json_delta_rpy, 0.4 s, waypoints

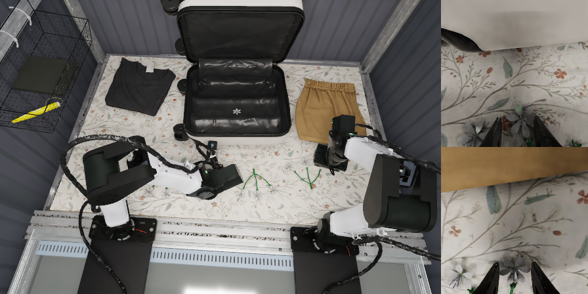R 264 -337 18, 24 -6 -97, -26 -97 0, 34. L 223 54 17, 69 3 -73, -1 -100 -5, 34. Camera -144 1 862, 47 2 -88, 6 -100 0

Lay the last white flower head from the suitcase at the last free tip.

{"right": {"position": {"x": -2.6, "y": -5.1, "z": 22.0}, "rotation": {"roll": 0.0, "pitch": 0.3, "yaw": 0.1}, "grip": 0.37}, "left": {"position": {"x": 14.9, "y": -13.3, "z": 79.6}, "rotation": {"roll": -3.5, "pitch": 2.9, "yaw": -2.6}}}
